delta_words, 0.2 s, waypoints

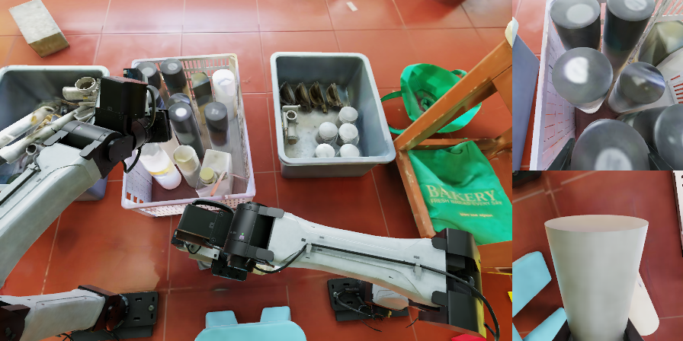R -38 591 48, -19 98 -8, 18 11 98, 34. L -223 530 353, -3 73 69, 100 -2 7, 58. Camera 717, 4 92 39, 100 -4 0

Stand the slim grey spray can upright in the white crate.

R left 3 up 54 near 1 tipnear 5 cw 10 tipleft 6 close 34 L left 3 up 7 near 23 tipnear 4 tipleft 1 open 2
